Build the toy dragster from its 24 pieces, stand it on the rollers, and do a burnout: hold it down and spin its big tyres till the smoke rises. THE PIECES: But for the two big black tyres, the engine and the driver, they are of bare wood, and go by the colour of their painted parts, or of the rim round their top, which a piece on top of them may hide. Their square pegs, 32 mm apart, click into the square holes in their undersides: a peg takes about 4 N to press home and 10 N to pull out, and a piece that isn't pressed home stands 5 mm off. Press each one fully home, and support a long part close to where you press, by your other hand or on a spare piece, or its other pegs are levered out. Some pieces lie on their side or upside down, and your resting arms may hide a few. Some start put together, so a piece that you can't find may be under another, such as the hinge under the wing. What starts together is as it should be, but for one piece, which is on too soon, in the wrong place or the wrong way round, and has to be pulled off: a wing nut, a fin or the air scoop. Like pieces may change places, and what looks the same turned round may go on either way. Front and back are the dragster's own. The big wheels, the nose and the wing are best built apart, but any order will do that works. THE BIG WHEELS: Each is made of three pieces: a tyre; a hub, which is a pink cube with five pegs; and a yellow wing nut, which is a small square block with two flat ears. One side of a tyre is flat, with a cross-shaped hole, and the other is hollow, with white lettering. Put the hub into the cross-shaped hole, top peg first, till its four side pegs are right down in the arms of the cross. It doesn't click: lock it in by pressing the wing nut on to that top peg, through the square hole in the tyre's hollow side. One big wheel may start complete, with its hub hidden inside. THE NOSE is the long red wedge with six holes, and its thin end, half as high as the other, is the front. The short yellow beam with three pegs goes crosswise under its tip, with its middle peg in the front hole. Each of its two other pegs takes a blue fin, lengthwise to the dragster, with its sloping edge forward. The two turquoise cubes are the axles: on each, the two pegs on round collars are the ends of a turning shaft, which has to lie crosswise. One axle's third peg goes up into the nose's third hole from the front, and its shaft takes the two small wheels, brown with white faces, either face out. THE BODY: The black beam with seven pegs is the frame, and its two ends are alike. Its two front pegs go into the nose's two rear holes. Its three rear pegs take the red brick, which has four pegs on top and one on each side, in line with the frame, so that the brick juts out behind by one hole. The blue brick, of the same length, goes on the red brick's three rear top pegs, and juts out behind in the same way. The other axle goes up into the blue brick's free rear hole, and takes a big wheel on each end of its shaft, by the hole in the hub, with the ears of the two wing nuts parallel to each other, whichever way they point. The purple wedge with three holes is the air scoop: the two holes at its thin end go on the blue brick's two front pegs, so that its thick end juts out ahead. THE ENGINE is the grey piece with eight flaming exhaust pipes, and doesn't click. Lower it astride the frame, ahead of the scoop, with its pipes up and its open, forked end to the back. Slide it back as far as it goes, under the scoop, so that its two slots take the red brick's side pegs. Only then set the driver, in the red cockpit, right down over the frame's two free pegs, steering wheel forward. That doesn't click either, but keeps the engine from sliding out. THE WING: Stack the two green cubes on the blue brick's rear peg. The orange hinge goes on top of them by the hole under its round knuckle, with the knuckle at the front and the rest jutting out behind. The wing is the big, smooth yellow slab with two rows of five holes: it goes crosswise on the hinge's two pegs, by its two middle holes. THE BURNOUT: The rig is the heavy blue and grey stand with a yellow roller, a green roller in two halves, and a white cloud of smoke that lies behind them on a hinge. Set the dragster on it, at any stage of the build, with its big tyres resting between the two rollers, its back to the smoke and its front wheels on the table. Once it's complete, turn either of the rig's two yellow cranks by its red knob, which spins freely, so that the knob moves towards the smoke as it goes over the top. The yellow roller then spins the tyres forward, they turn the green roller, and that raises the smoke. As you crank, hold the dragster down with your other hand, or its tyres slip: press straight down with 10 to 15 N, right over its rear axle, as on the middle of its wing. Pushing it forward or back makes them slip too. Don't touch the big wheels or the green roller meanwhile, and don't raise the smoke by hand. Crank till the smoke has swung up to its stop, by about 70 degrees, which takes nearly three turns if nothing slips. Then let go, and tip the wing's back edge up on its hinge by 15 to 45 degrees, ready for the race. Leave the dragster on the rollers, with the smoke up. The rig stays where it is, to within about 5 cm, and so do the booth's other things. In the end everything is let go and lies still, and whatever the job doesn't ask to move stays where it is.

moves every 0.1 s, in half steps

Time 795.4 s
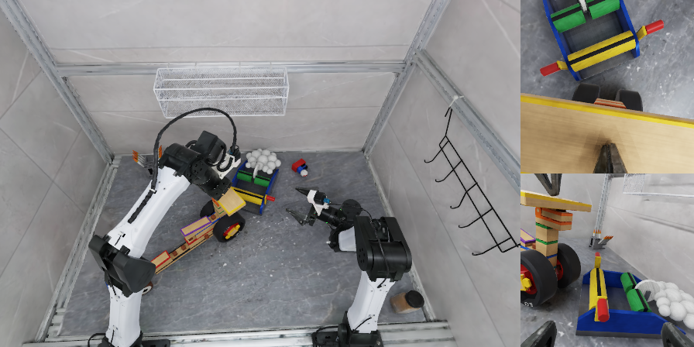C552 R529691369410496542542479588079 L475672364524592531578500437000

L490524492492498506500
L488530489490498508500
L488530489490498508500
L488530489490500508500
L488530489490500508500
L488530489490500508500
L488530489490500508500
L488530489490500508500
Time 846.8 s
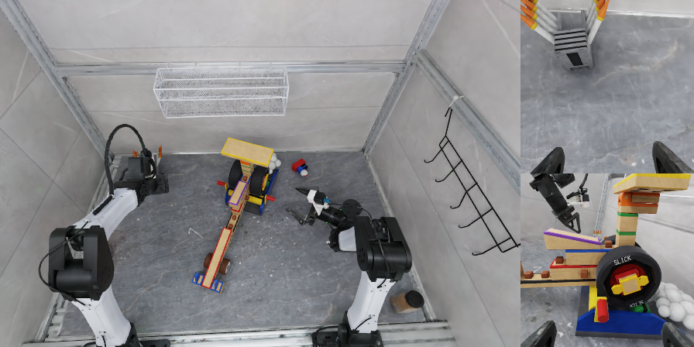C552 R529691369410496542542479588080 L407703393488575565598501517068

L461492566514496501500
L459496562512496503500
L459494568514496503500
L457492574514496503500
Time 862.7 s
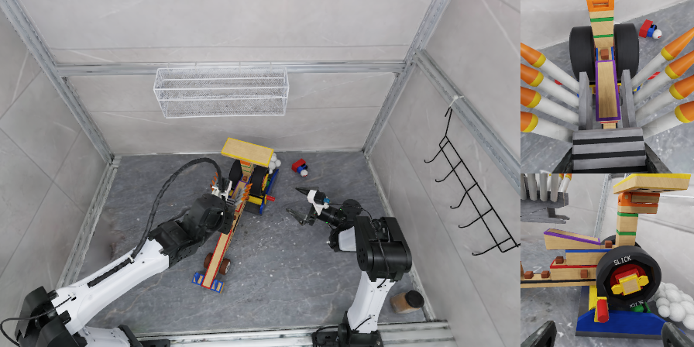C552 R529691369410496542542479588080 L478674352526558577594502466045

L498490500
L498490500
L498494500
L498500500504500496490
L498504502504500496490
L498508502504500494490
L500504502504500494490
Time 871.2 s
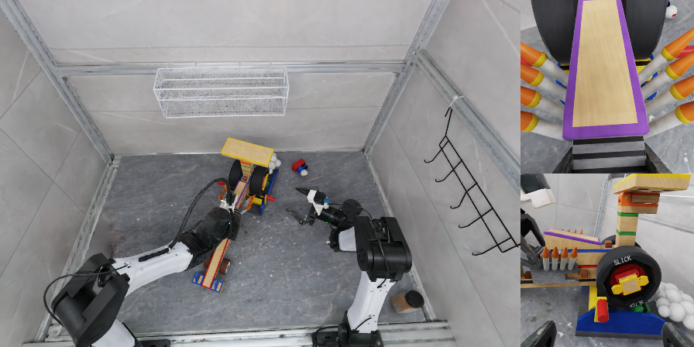C552 R529691369410496542542479588080 L481702360528556578594501466045

L500496504
L500494504
L500494504
L500494504
L500494504
L500494504
L500494504
L500494502
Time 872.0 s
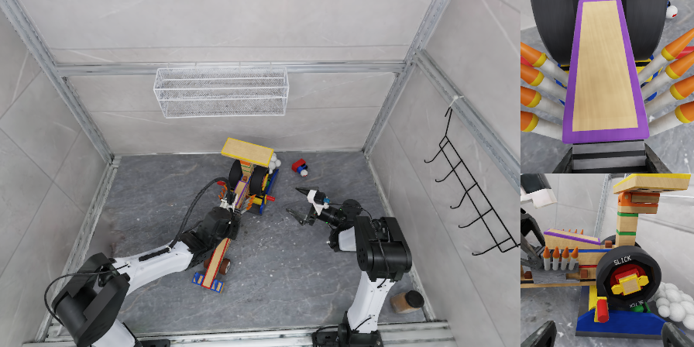C552 R529691369410496542542479588080 L481701360528556578594501466045

hold
hold
hold
hold
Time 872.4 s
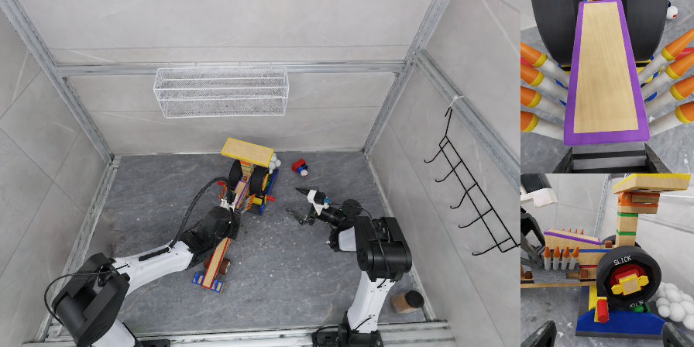C552 R529691369410496542542479588080 L481701360527556578594501466045

hold
L504482502504498496490
L510466504508498492490
L510462506510500492490
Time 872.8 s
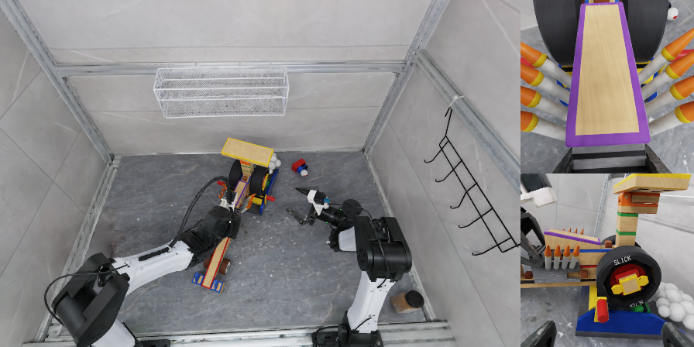C552 R529691369410496542542479588080 L481700361527556578594500467045

L510460508510500492490
L506464506510500492490
L508466504510500492490
L506468508508500492490
L503468512508498492490
L505468516508498492490
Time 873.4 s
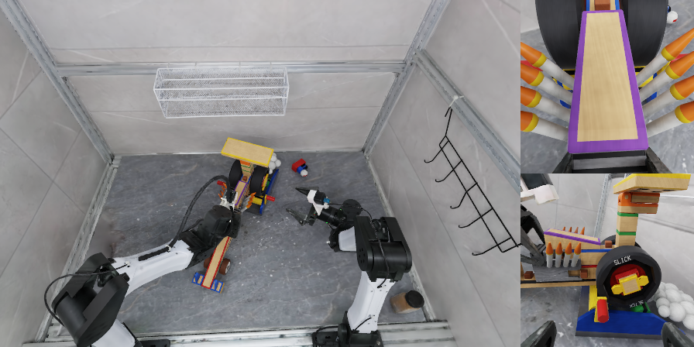C552 R529691369410496542542479588080 L482700361527556578594500467045

L507468518508500492490
L507468520510500494490
L509470522510500492490
L509470524510500492490
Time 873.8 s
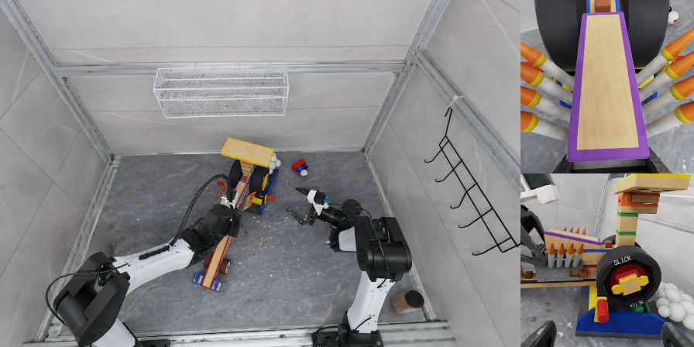C552 R529691369410496542542479588080 L482700362527556578595500467045

L509470524510500494490
L505478520508500494490
L503484514506500496490
L502490510504500498490
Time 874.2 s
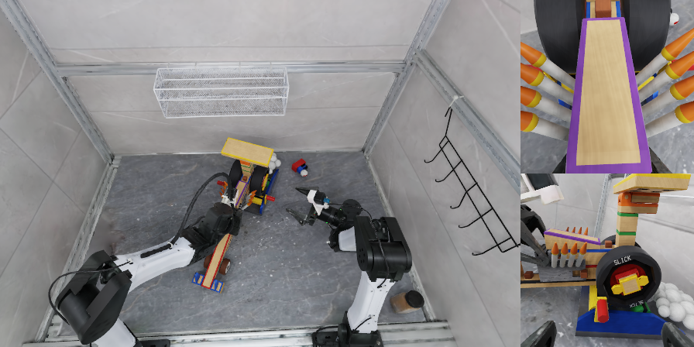C552 R529691369410496542542479588080 L482699363527556578595500468045

L502496508502500500490
L500498508
L500498506
L500498504
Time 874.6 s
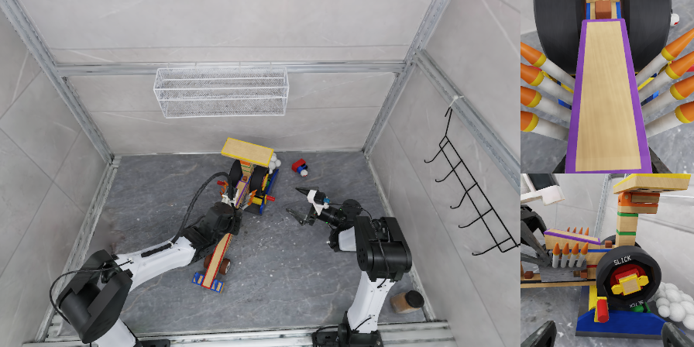C552 R529691369410496542542479588080 L482700363527556578595500468045

L500498506
L498498506
L500498506
L498498504
L498498504
L500498504
L500498504
L498498504
L498498504
L498498504
L500498504
L502492510
L503484516506500498490
L505484520506500498490
L505484520506502498490
L505484522506502498490
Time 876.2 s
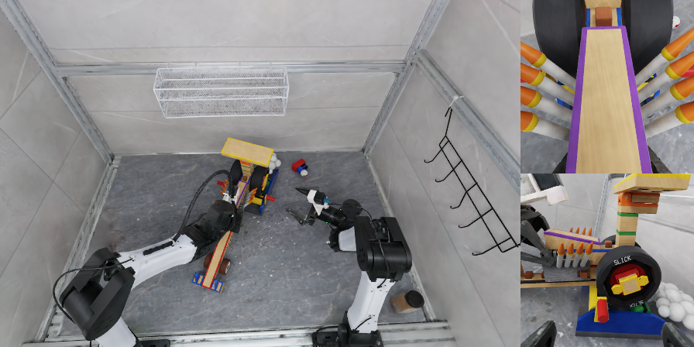C552 R529691369410496542542479588080 L483699365527556579595500468045

L505484520506500498490
L503480520508500496490
L503478518508500496490
L501478516508500496490
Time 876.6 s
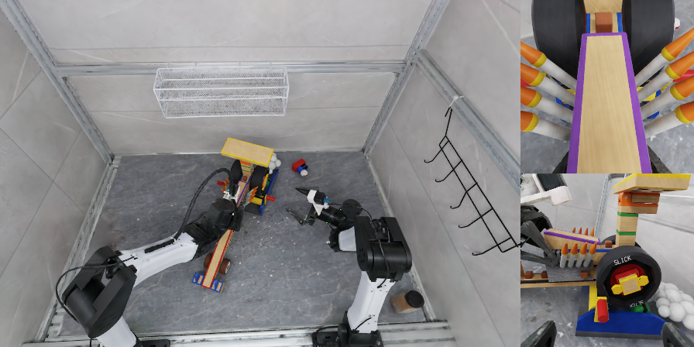C552 R529691369410496542542479588080 L483699366527556579595500468045

L501478516508500496490
L501484512506500498490
L500488510
L500494506502500500490
L500498504
L498500504500502502490
L498502502
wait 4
R513512525494508496500 L498502502500502502515
R526524549490518494500 L498502502500500502515
R537534574486524489500 L500502500500500502514
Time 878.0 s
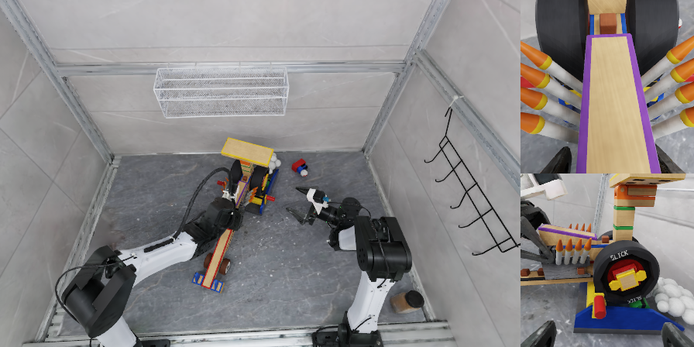C552 R530692372411499545544481588080 L483699367527555579595500468058

R533528566490522492500 L504502498
R539538568484524489500 L506504494
R543550570478522489500 L506506494
R548552580474524489500 L506506494
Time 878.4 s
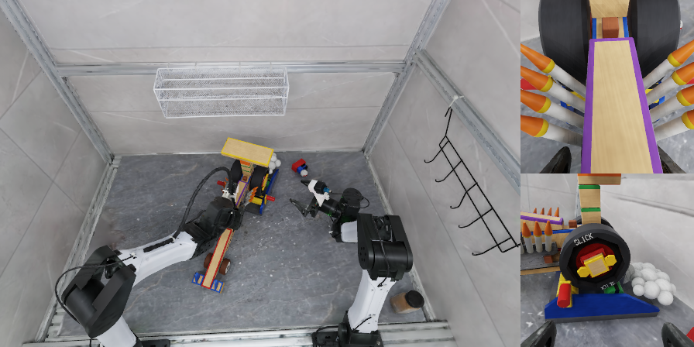C552 R535695382416505554553483583080 L482698367527555579595501468058

R539544562480518491500 L506506494
R537548558478518491500 L497506476496500504500
R539552562476518491500 L490506458494500506500
R547550576476522491500 L483508439490498508500
